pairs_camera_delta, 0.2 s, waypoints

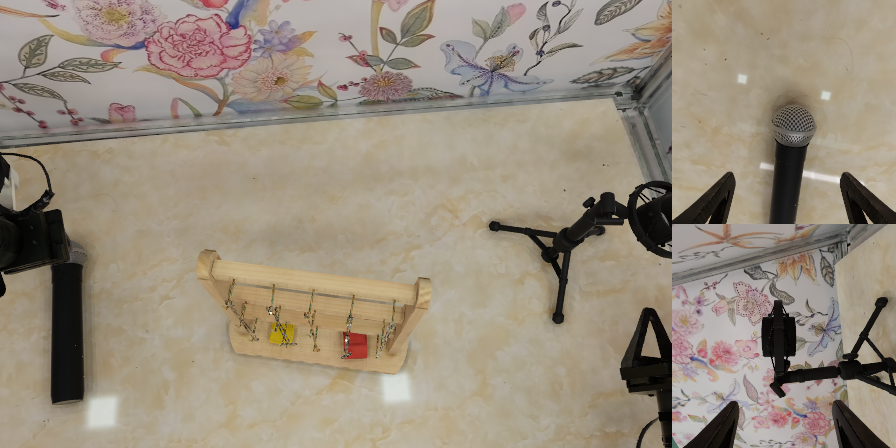R 386 102 607, 8 -92 38, -21 36 91, 66. L -401 39 706, -7 18 98, 96 -26 11, 80. Camera 766, -1 -39 -92

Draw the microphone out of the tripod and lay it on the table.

R: position x=+0 y=-2 z=-4 rotation rx=+0.8 ry=-0.3 rz=-0.1 grip=+1 | L: position x=+2 y=+5 z=-6 rotation rx=-0.9 ry=+0.4 rz=-0.5 grip=+1
